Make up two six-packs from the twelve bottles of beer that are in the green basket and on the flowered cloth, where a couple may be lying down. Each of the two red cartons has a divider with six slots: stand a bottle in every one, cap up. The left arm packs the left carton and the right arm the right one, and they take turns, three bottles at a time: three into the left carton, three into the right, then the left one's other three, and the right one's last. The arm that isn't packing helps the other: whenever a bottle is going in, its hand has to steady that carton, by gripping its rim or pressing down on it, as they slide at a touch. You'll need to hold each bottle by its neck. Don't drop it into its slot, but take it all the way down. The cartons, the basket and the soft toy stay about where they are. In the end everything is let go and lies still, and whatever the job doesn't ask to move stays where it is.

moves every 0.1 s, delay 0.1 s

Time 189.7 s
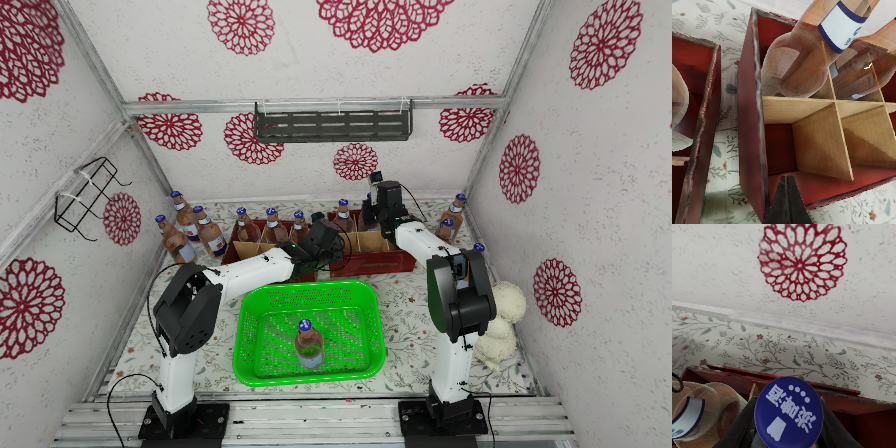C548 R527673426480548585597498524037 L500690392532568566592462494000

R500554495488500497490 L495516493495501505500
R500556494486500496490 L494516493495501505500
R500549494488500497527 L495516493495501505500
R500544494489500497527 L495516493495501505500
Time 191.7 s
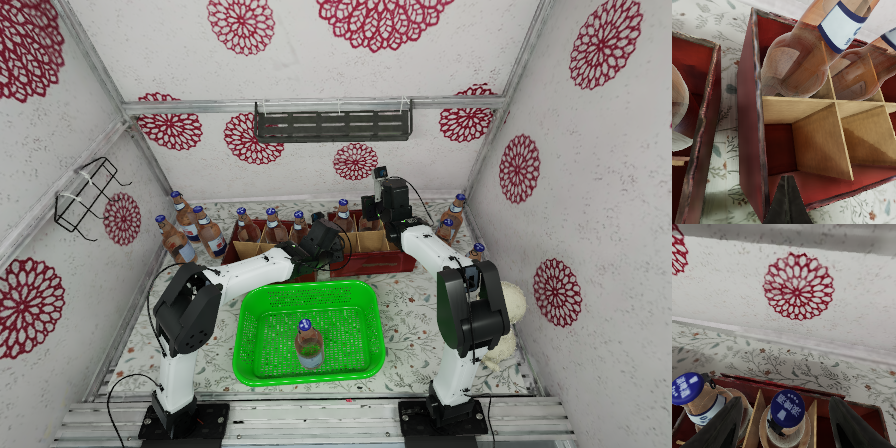C548 R528663421479541589597498524063 L500690392532568566592462494000

R497497453487494497500 L494516493495501505500
R493484445492491498500 L495516493495501505500
R494487456493492498500 L495516493495501505500
R491497454492491498500 L494516493495501505500
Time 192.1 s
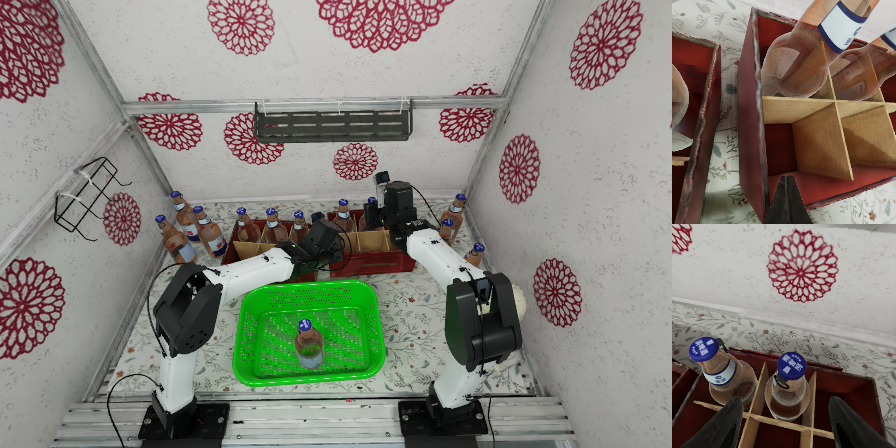C548 R529661412477547585596498527063 L500690392532568566592462494000

R490508451489490498500 L495516493495501505500
R490514442487489497500 L495515493495501505500
R491508452489491498500 L495516493495501505500
R490505452491491498500 L494516493495501505500
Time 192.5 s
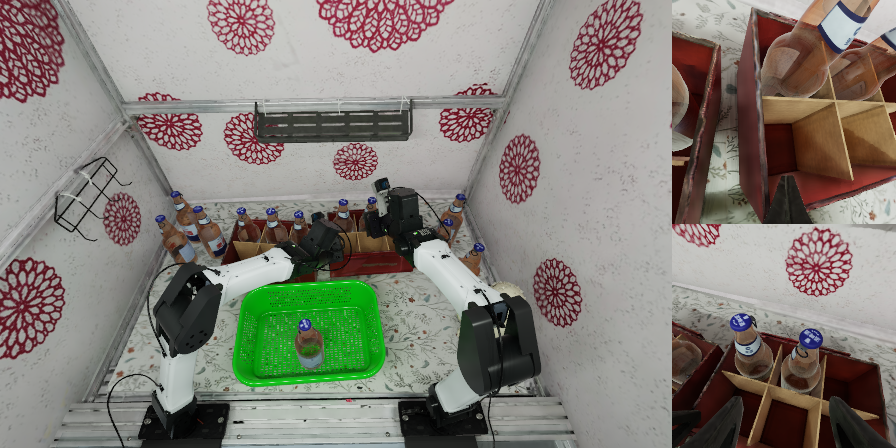C548 R526659401471549582594498535063 L500690392532568566592462494000

R490507450491491498500 L495516493495501505500
R490511442490490497500 L495516493495501505500
R492509452491491497500 L494516493495501505500
R491509453491491497500 L495516493495501505500
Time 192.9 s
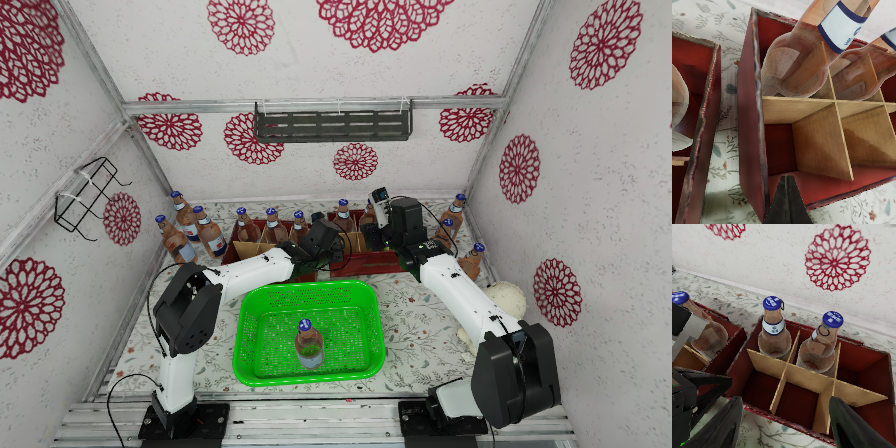C548 R523658389465550579591498542063 L500690392532568566592462494000

R489513451491491497500 L495516493495501505500
R486517443490490496500 L495516493495501505500
R484515441490488497500 L494516493495501505500
R483512444491488497500 L495516493495501505500
